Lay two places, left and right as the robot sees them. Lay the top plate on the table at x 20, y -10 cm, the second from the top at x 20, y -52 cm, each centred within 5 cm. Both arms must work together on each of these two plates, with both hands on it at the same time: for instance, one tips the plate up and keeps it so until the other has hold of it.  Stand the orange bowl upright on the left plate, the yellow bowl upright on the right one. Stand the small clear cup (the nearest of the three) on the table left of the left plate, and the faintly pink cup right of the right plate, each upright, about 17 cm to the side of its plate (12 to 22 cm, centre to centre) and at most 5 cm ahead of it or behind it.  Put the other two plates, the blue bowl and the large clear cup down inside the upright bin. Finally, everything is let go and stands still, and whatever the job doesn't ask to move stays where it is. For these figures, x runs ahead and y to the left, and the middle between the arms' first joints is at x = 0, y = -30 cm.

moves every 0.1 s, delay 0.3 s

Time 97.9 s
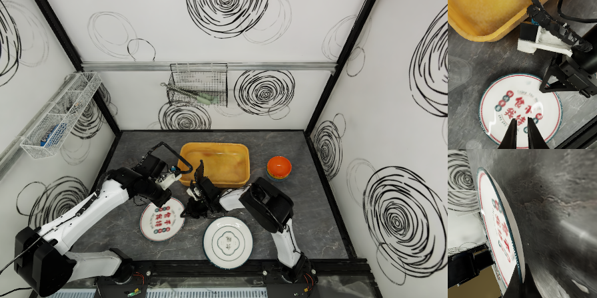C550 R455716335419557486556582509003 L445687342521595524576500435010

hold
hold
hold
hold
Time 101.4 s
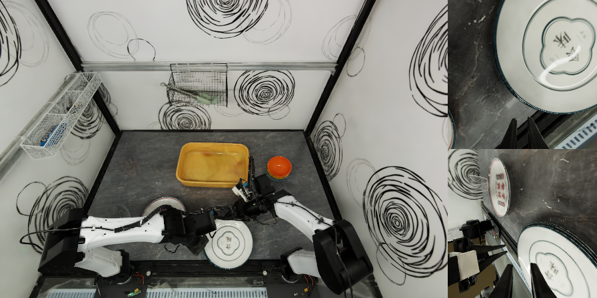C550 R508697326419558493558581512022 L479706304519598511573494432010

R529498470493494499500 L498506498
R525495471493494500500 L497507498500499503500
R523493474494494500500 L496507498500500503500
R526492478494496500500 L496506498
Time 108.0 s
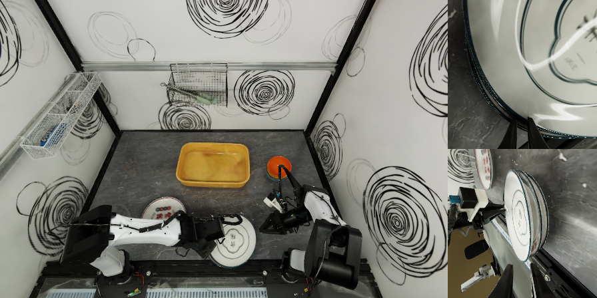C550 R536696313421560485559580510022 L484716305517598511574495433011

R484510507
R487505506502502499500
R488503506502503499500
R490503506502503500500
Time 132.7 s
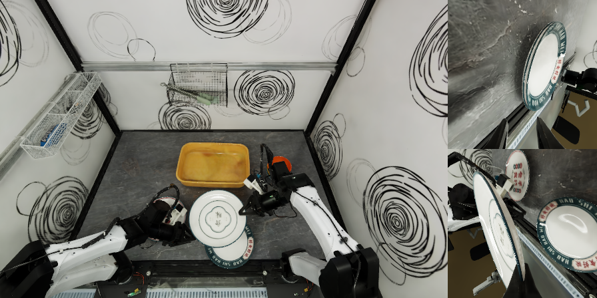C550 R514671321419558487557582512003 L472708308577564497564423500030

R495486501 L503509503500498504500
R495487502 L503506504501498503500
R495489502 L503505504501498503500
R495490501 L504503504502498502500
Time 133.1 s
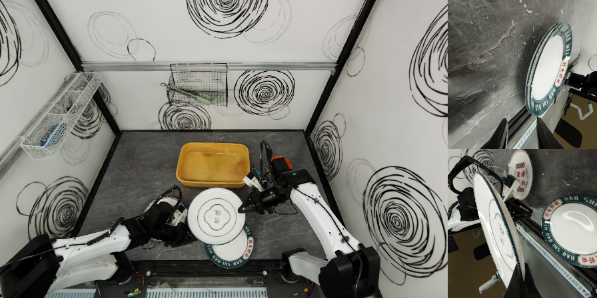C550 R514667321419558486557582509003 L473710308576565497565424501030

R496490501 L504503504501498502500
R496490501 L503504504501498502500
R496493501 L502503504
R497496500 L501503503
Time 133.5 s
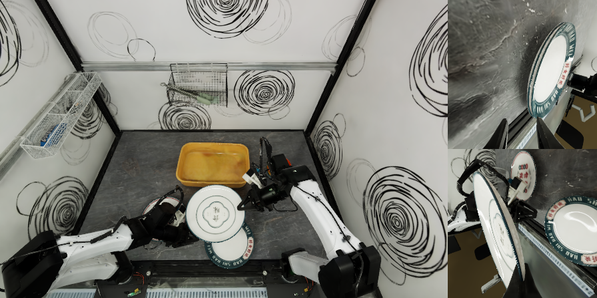C550 R513664321419558486557582509003 L474711308575567498567425501030

R497498500 L501502503
R497498500 L501502503
R497498501 L500502503
R497498501 L500502503
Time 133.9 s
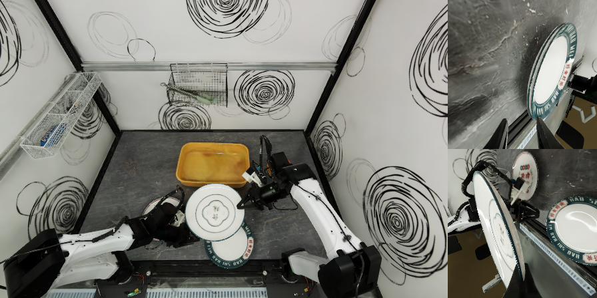C550 R513663322419558486557582508003 L475711308574567498567426502030

R498498501 L500501502
R498499502
R499499502
R499499502
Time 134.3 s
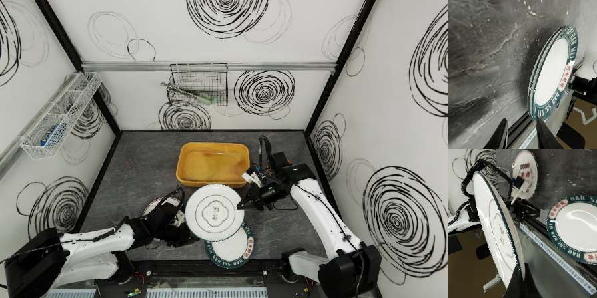C550 R512663321420558485557582508003 L475712309574568499568426502030

hold
hold
hold
hold
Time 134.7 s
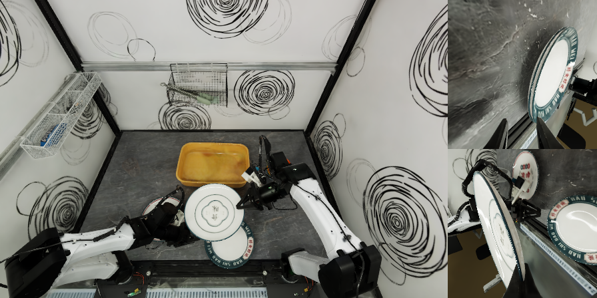C550 R512663322419557486557582508003 L475712309573568500568427502030

hold
L511506499
L521511498
L526513499
L526508503502498498500
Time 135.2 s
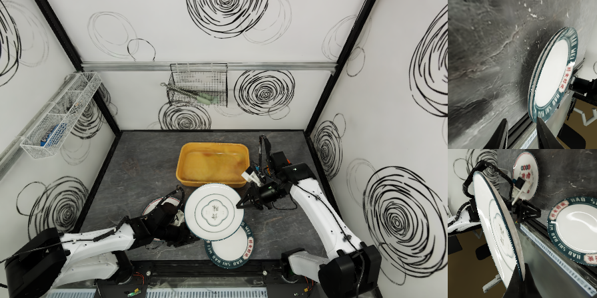C550 R512662322419557486557582508003 L475712309573568500568427502030

L524500508503497496500
L521499508503497496500
L516500507502497497500
L512501505502498499500
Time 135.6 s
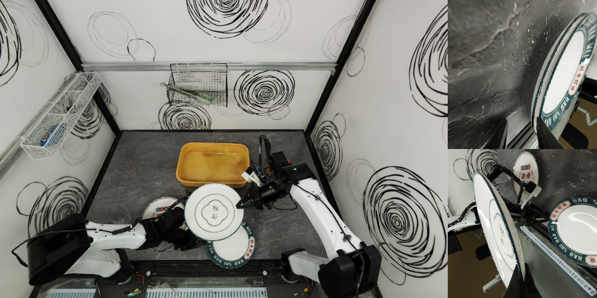C550 R512663322419557486557582508003 L483717307572570497570428501030

L507500504
L504499503
L501500502
hold
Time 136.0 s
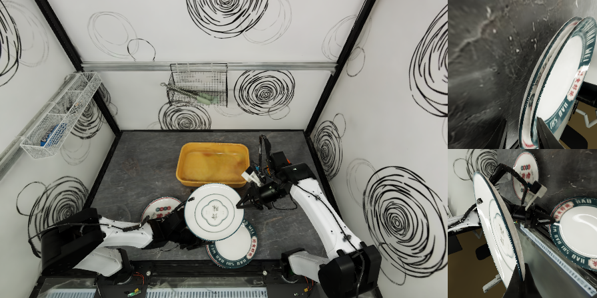C550 R512663322419557486557582508003 L487718308573569498569427501030

hold
L499502501
hold
hold
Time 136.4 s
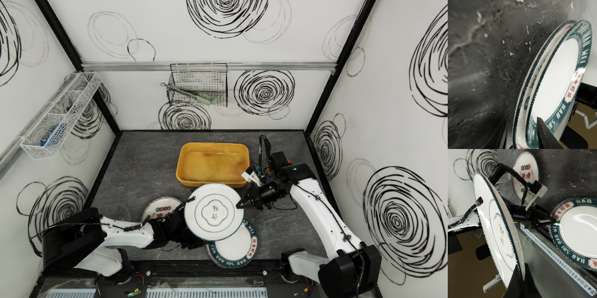C550 R512662322419557486557582508003 L488717309573568500568427501030

L499501500500500500469
L499501500499500500469
L499502499499500500489
L492510496498500504492
L492511496498500505493
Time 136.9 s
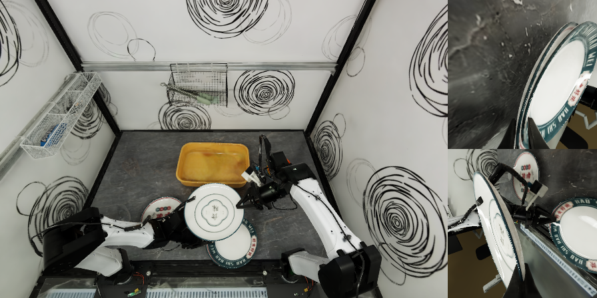C550 R512662322419557486557582508003 L490715309576565500565424500008

L492510496498500505493
L492501496498500501493
L492492496498500497493
L493483496498500494493
L495476497499500491493
L500478498499501491493
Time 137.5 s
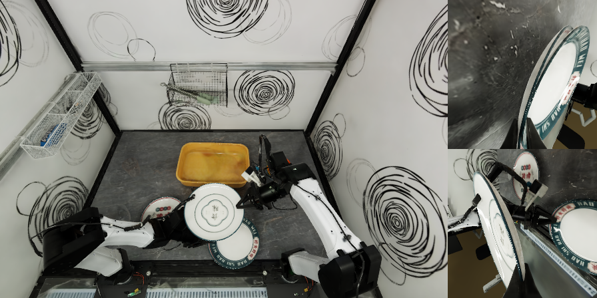C550 R512662322419557486557582508003 L489715309576565500565424500007

L506479500500501491493
L510479501501502491493
L511479501502502491493
L511479501502502491493
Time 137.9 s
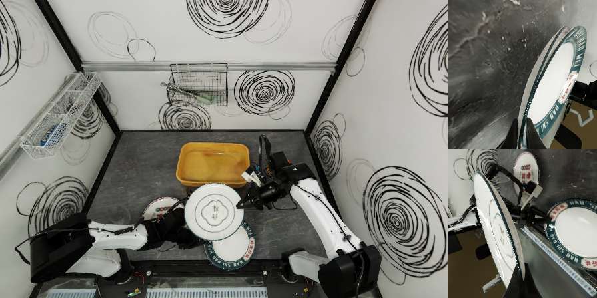C550 R512662322419557486557582509003 L485714308576565500565424503007

L510479501502502491493
L511480501502502491493
L511480502503502491493
L511482503503502491493
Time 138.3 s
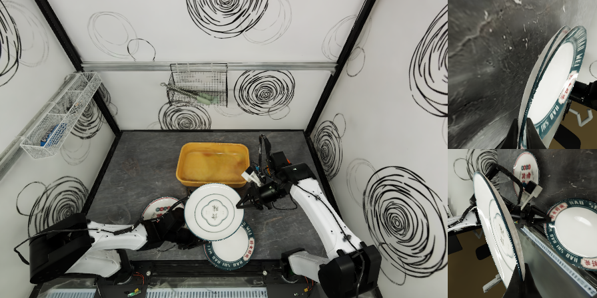C550 R512662322419557486557582509003 L485714308576565499565424504007

L510485504503501492493
L508488504503501494493
L505492504502500496493
L503495503
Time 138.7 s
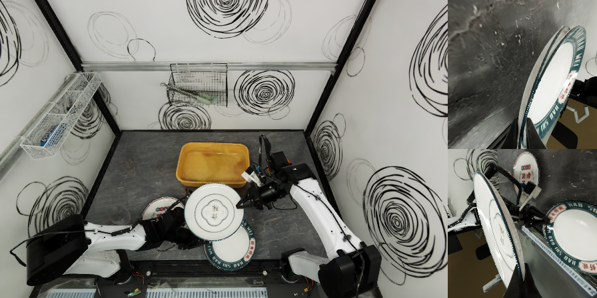C550 R512662322419557486557582509003 L487711307579562498562421503007

L502497502
L501498502
hold
hold
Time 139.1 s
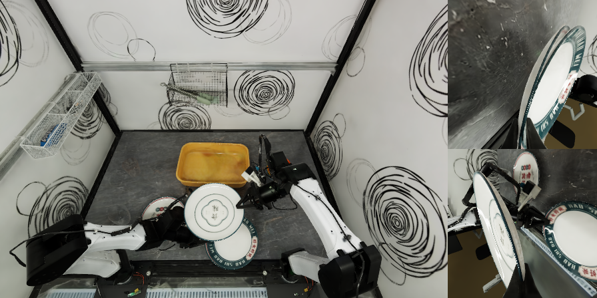C550 R512662322419557486557582509003 L488709308581559499559419502007

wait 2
L493492510500499500493
L485484520500498501493
L479477527501497501493
L478476526
L477481521499502503493
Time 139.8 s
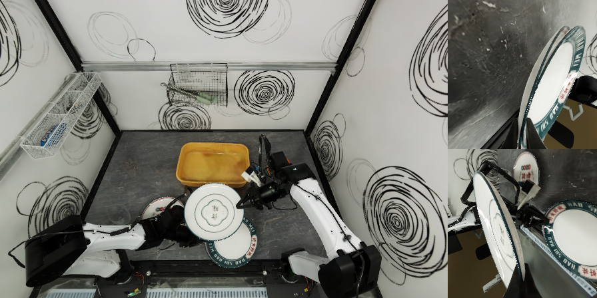C550 R512662322419557486557582509003 L486707311581558501558419504007

L476487518497503505493
L477490518496503505493
L479489519496503504493
L484490521495504503493
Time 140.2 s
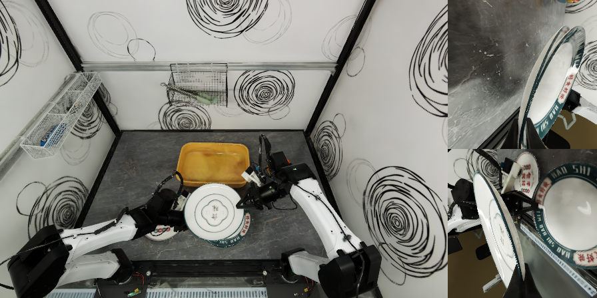C550 R512662322419557486557582509003 L479697325582556509556417505007

L487493523494504503493
L491497524494504503493
L493499525494503503493
L497500526494503502493
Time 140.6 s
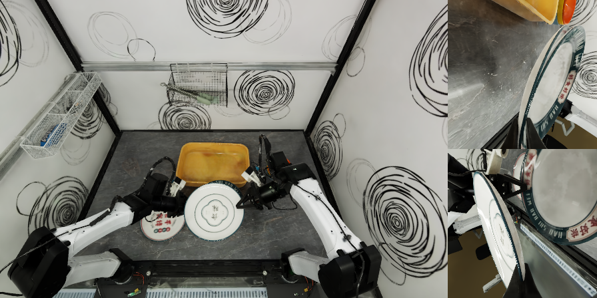C550 R512662322419557486557582509003 L474691337581557513557418506007

L500501528494503502493
R509510502 L503504529494503501493
R519520504 L505505530494502501493
R527529505499501500498 L507507530493502500493
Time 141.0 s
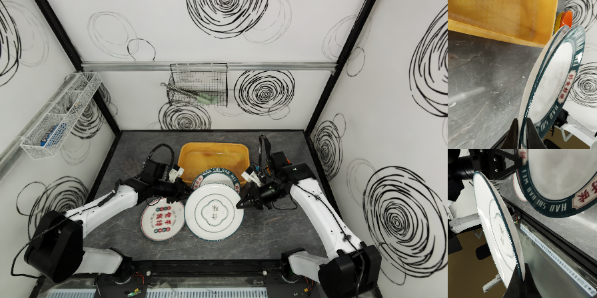C550 R512662322419557486557582509003 L472688350580559515558419507007

R529536501 L507507530493501500493
R528536498498499499498 L508508531493501500493
R528534497 L508508531494500500493
R529535496 L508508532493500500493
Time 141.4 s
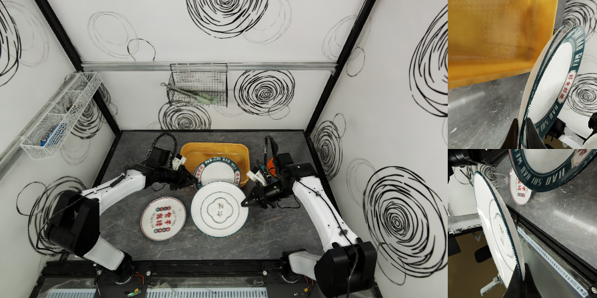C550 R519668326419557490557582508003 L474688365579559517559419509007

R529536495498497498498 L508509532493500500493
R529537493497497498498 L508510533492499501493
R530537491496497497498 L509512532492499501493
R530538490496497496498 L511517529492498501493
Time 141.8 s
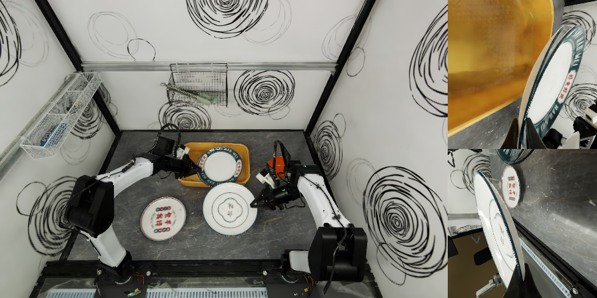C550 R528677329417556492555583508003 L476687379579559519558419509007

R530538488495496496498 L513522528491498501493
R529538488495495496498 L510530518491498502493
R529538489495495497498 L508536510492499502493
R529538488495496497498 L505539500492499502493
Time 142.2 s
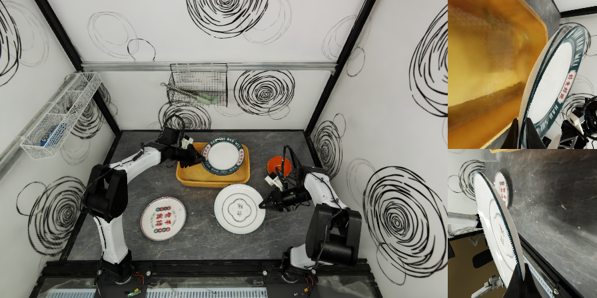C550 R536685332417556495555583507003 L480688391579558521557419509007

R528537487494496497498 L503539497494500502493
R527537486494496497498 L502539496495500501493
R526536485493495497498 L501543493495500502493
R517525484493495498498 L501538491494500502493
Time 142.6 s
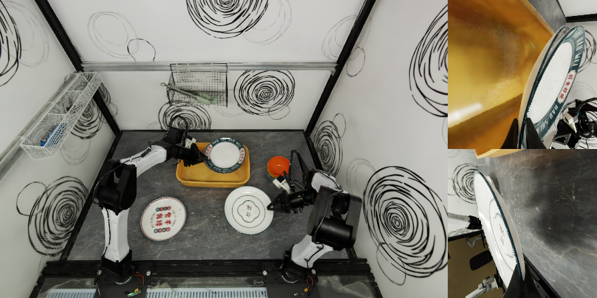C550 R548697335418557498556582507003 L481695397578559521557419513007

R515523484493495498498 L501538491494501502493
R513520486494495498498 L501535492494501502493
R513521486493495499498 L501534492494501502493
R509516484492496499498 L501532490494501502493
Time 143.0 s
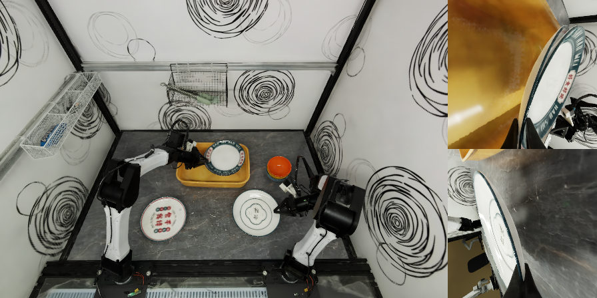C550 R555706336418558498557582507003 L481702397578559521557419513007

R505514483492496499498 L500531488494501502493
R502512481491496499498 L500530488494501502493
R500513481490496500498 L500529489494501502493
R499512480490496500498 L500529489493501502493
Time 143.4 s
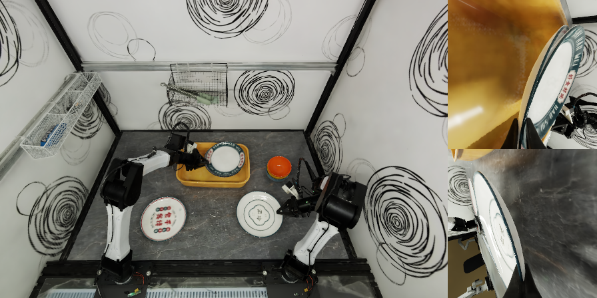C550 R559711337419559499558581508003 L482705397578558522557419512007

R499511480490496501498 L501529488493501502493
R499510480490496501498 L500529487493501502493
R499511479490496501498 L500529487493501502493
R498509479490496500498 L500528488493501502493
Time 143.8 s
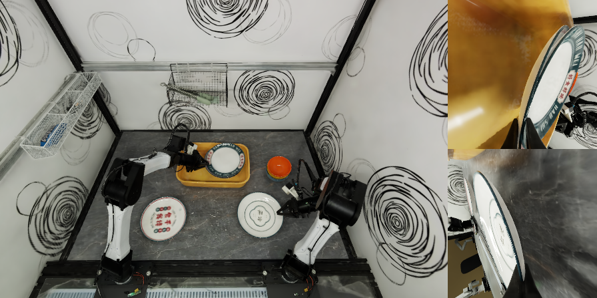C550 R560714338419559499559580509003 L482707398578558522557419512007

R498506479490496500498 L500526488493501502493
R498505480491496500498 L500524487493501502493
R498505480490496500498 L500522487493501502493
R497505480491496500498 L500522487493501502493
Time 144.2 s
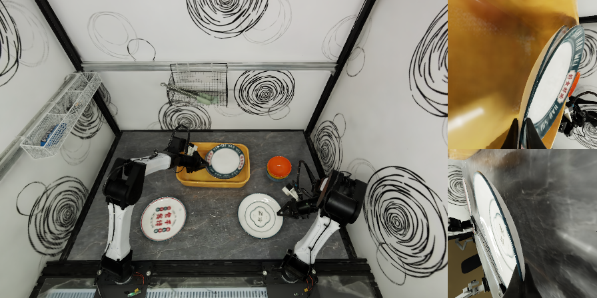C550 R560717338419558499558581509003 L482709398578558522557419512007

R497505480491496500498 L500522487492501502493
R498504481491496499498 L500520488493501502493
R498504482492496499498 L499514491494500502493
R499503486494496499498 L499507493496500501493
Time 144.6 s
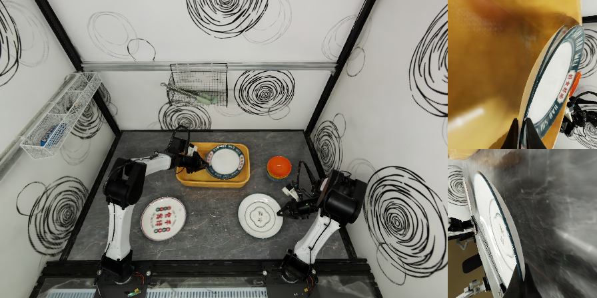C550 R560717337418558498558581507003 L482711397578559521557419513007

R499502491496497499498 L500501496
R500501496 L500501497
R500501498 L500501497
L500501497
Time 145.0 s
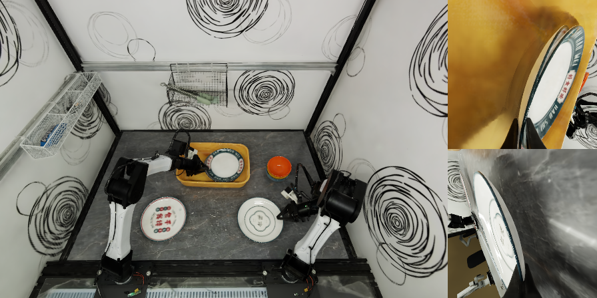C550 R560718333419558492558582504003 L481715396578560519558420516007

L500501497
L500501497
L500501497
L500501498
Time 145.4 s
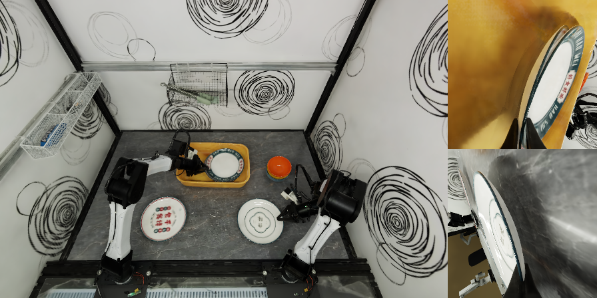C550 R560718333419558491558582503003 L481715396578560519558420516007

hold
hold
hold
hold
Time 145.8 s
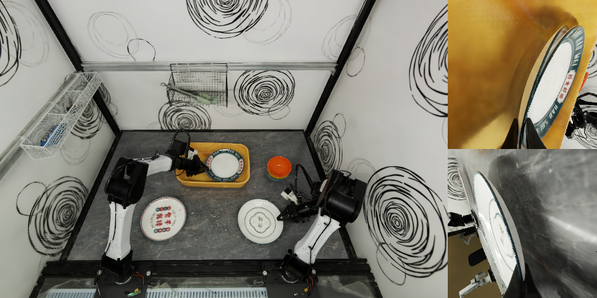C550 R560718333419558491558582503003 L481715395578560518558420517007

R501500501501501500514 L499500500500500501514
R501500501501501500512 L500500499500500501512
R500499501501501500509 L500500500500500501509
R498497502 L499498503
R498496502 L498498504
R498496503 L498498504
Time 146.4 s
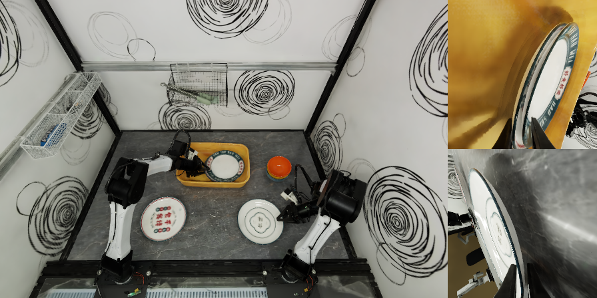C550 R560719332420559490559580504014 L482715394578561517558421518018

R505491503 L493494503
R511487504 L488490502
R516483506 L487484500
R518481507 L486478499
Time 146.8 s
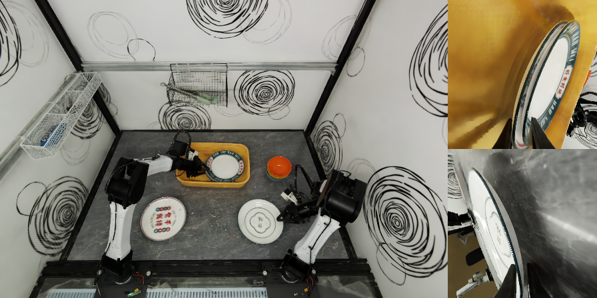C550 R560719332420559490559580504014 L482715394577561516559421517018

R516480509 L488469499
R513480510499498500500 L492464498
R510481514499498498500 L489464498
R509482516499499497500 L483464500
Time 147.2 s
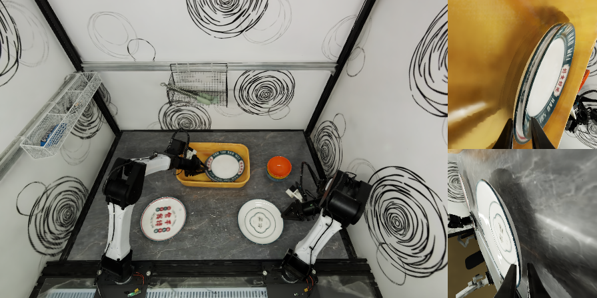C550 R566715335420560495560580505014 L479711394577562517559421517018

R508482519499500496540 L471471501502500505500
R507482521500500495540 L461477500503500510500
R507483523500501495523 L456483498504500515500
R507484524500501495500 L453488497504500518500
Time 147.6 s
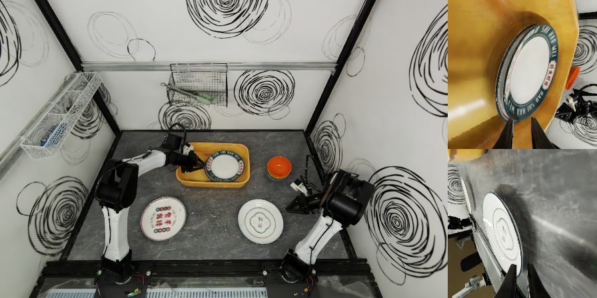C550 R570710342422563497563578508033 L475702393577562518560421516018

R508486525500502494500 L452492497504500520521
R507488526500502494500 L450495497504501520521
R507490526500502494500 L449497497504501521512
R508492527500502494500 L448497496504500521500
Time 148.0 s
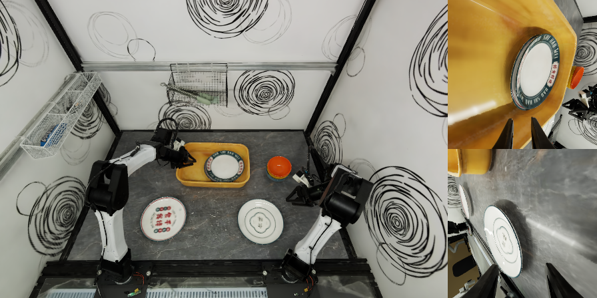C550 R574705350427568500568573511056 L463697393568570521570429512028

R509494527500502494500 L448497496505500521500
R510495528500502494500 L448496497505500521500
R510495528501502494500 L448497497505500521500
R510496529501502493500 L447499497504500521500
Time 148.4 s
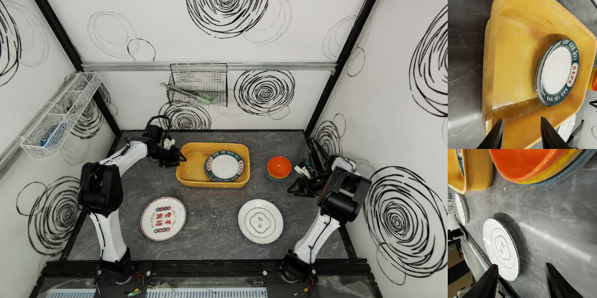C550 R576702358431573504572568512056 L449697393555580524581442508039

R509496529501502493500 L447500496504500521500
R510497530502501493500 L447501496504500521500
R510497531502502493500 L447502495504500522500
R511497531502502493500 L446504493503500522500
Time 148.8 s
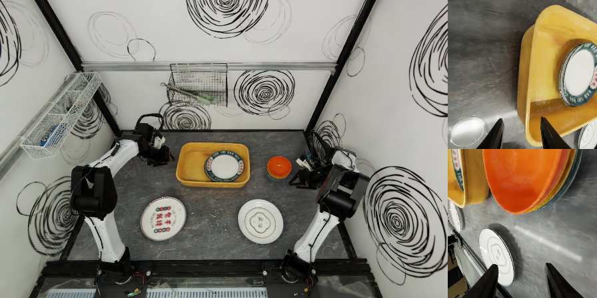C550 R580700367436576507577563513056 L435695393540587529590457504039

R511497532502502492500 L446506492502500522500
R511496532503502492500 L446506493502500521500
R507498522502502494500 L460505494501499516500
R506498520501502495500 L464504496502499515500
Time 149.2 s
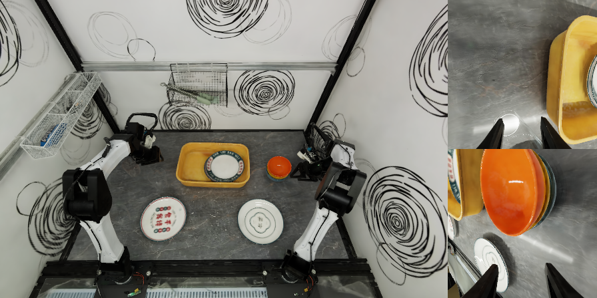C550 R583699376441580511581557514056 L420695393524591534597474501039

R507499520501501495500 L466502498503499514500
R508498524502501494500 L465502498503499514500
R505499518502501496500 L471501499503498511500
R503499514501501496500 L475501499502498510500
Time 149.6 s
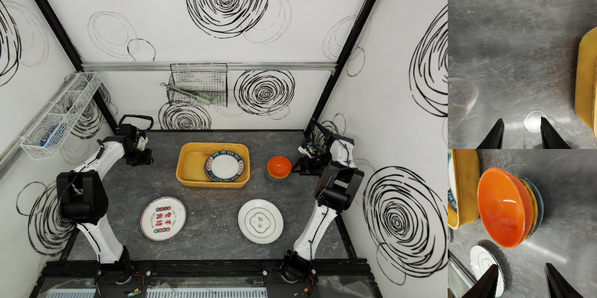C550 R585698382445583513583553514056 L410696392512593536599488499039

R503499513501501497500 L478501499502499509500
R504498515502501496500 L479501499502498508500
R503499514502501496500 L479501498502498508500
R503499513502501496500 L480501498501498507500
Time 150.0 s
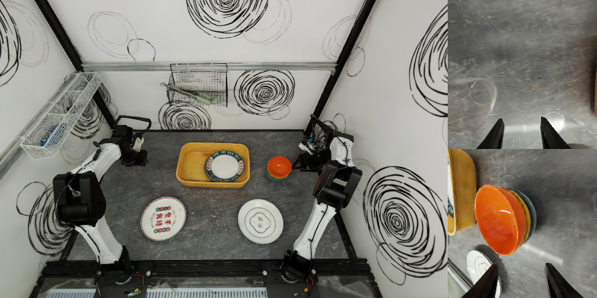C550 R587697385448584514585551514056 L405696392505592538600495498039

R503499514502501497500 L481501498501498507500
R503499515502500497500 L481501499501497507500
R503499514502500497500 L482501498501497506500
R501500511501500497500 L485501498501497505500
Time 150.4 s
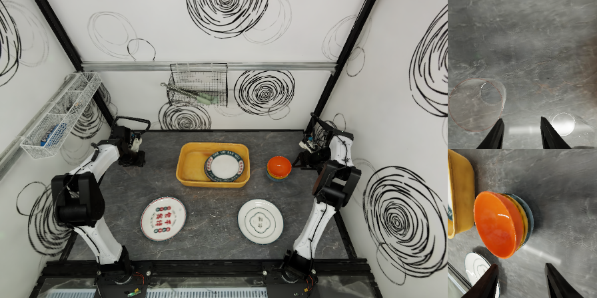C550 R587697387449585515586549514056 L401696392501592539600500497039

R500500508 L488500498501497504500
R501500508 L490500498501497503500
R501500508 L491500498501497503500
R501500508 L491500498500497503500
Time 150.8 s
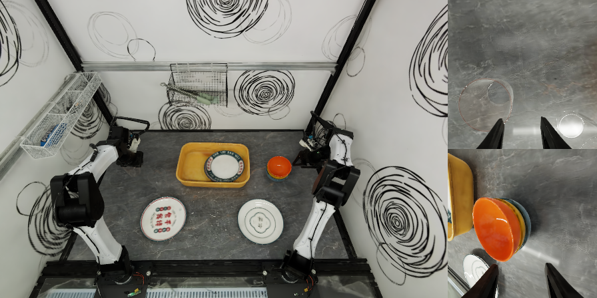C550 R588696389450585516587548514056 L398696392498592540600503497039

R500501506 L491501498500497503500
R501501505 L492500499500497502500
R502501505 L495500499
R502500504 L497500499
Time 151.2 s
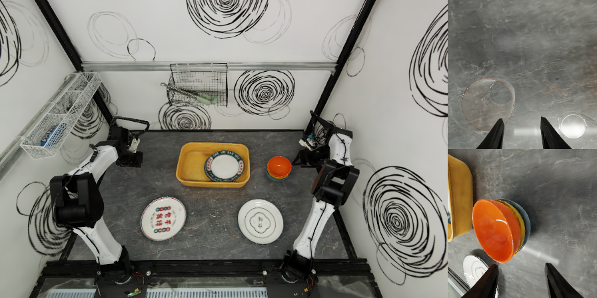C550 R588696389451586515587547514056 L398696391497591540600504498039

R501500502
hold
hold
hold
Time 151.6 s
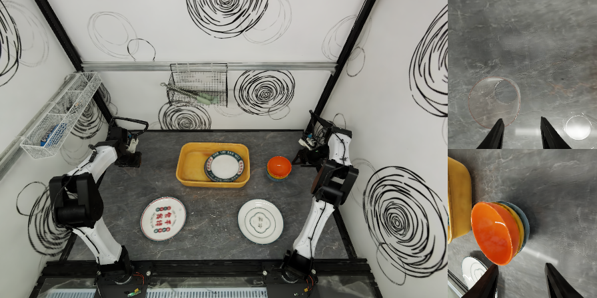C550 R588697391452586516587547514056 L396696391495591540600506499039

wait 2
R493510500 L498510503
R486521500 L495520506
R480529501 L495525508
R480526505 L497528511
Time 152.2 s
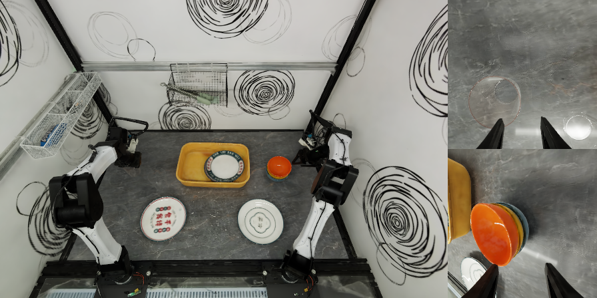C550 R588697391452586517588546514056 L396697391494591541600506500039

R486515511506501498500 L500529511
R490510512507502498500 L501529509
R493505510506502498500 L501525507
R494501508506501499500 L501522506
